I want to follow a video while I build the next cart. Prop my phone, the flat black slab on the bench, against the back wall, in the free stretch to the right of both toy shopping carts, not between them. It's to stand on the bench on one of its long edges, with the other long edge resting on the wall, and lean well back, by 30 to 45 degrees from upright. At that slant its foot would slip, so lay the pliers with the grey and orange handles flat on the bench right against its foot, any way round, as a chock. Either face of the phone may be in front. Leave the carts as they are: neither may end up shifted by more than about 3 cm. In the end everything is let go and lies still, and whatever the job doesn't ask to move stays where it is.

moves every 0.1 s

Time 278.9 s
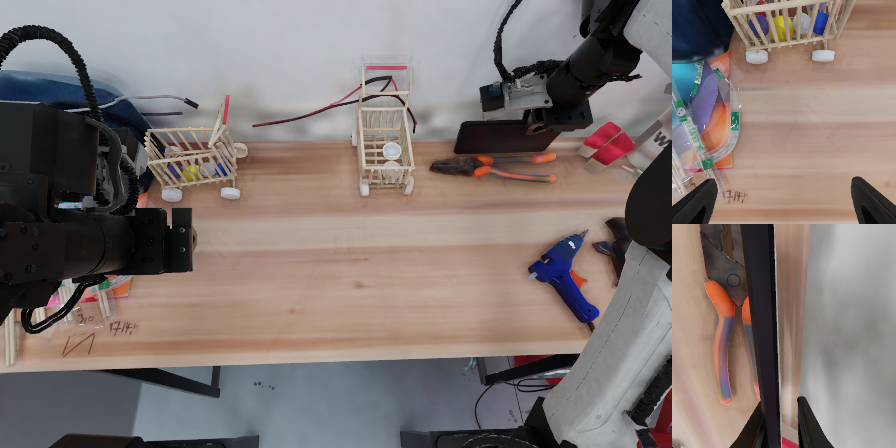C562 R580620359500598522494478597022 L446609299499589546600500503094

R500494514509501500507
R499494516510501500508
R499493517511501500505
R500491519512501500507
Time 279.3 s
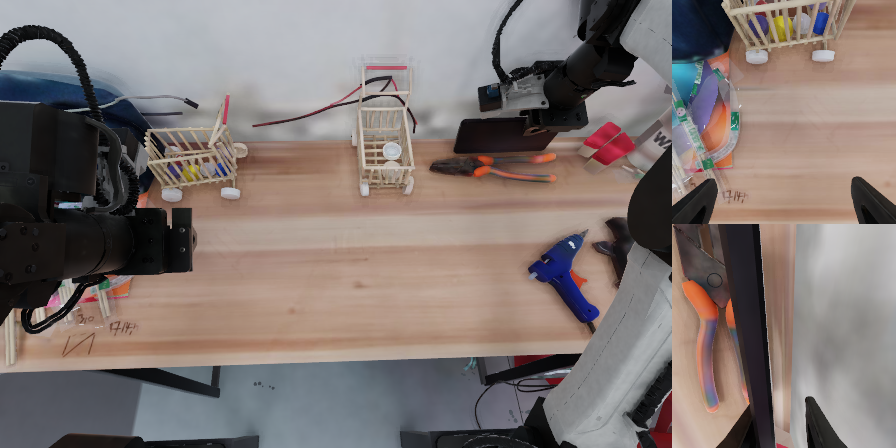C562 R580621361500596527494473596032 L446609299499589546600500503094

R500491519512501500500
R500493515511501501510
R500496512511501501508
R500494508509501501510
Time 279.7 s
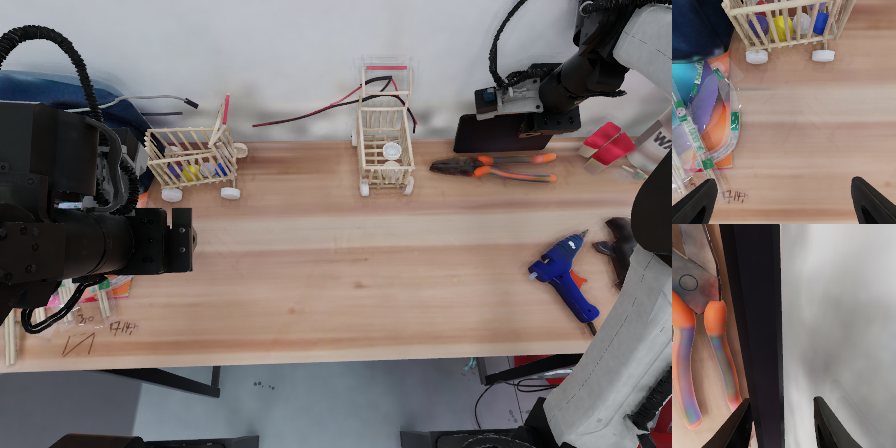C562 R580623364499594533494467594044 L446609299499589546600500503094

R500488507508501500507
R501481507508501500508
R501479505507501500505
R500479502505501500500
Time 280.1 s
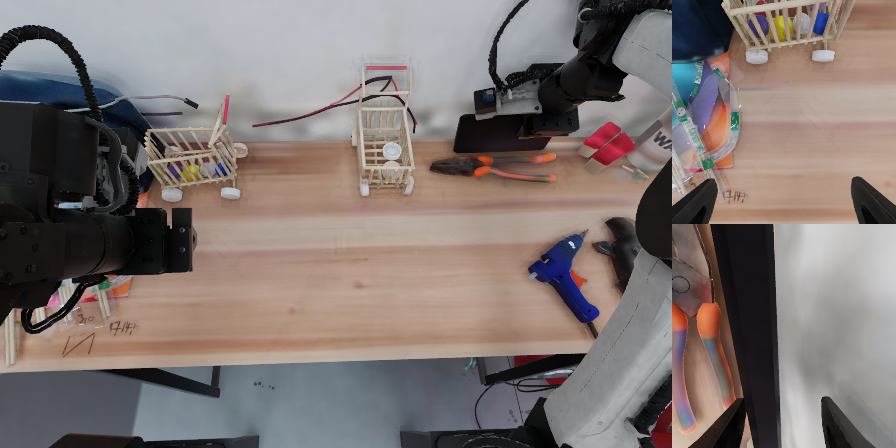C562 R580622365499593537493463593053 L446609299499589546600500503094

R500480500504501500500
R501480497503502500500
R501478495
R501479494
